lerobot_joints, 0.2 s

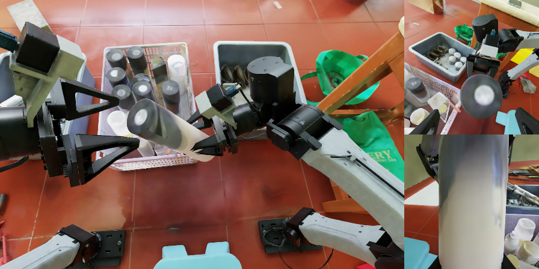R joints 33 78 71 -21 -69 -21, 193 7 346, -25 95 -16, 97 24 -10, 46. L joints -28 70 109 -72 37 6, 183 98 454, 31 -84 -44, -86 -44 24, 93. Camera 45 -1 717, 39 -6 -92, -6 -100 4
{"right_j1.pos": 33.3, "right_j2.pos": 78.0, "right_j3.pos": 70.8, "right_j4.pos": -20.6, "right_j5.pos": -69.3, "right_j6.pos": -20.7, "right_grip.pos": 48, "left_j1.pos": -27.5, "left_j2.pos": 70.2, "left_j3.pos": 108.6, "left_j4.pos": -71.8, "left_j5.pos": 37.5, "left_j6.pos": 6.2, "left_grip.pos": 99}

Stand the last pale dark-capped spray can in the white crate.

{"right_j1.pos": 33.3, "right_j2.pos": 77.4, "right_j3.pos": 70.8, "right_j4.pos": -20.8, "right_j5.pos": -68.9, "right_j6.pos": -21.0, "right_grip.pos": 0, "left_j1.pos": -27.5, "left_j2.pos": 70.2, "left_j3.pos": 108.6, "left_j4.pos": -71.7, "left_j5.pos": 37.5, "left_j6.pos": 6.1, "left_grip.pos": 100}
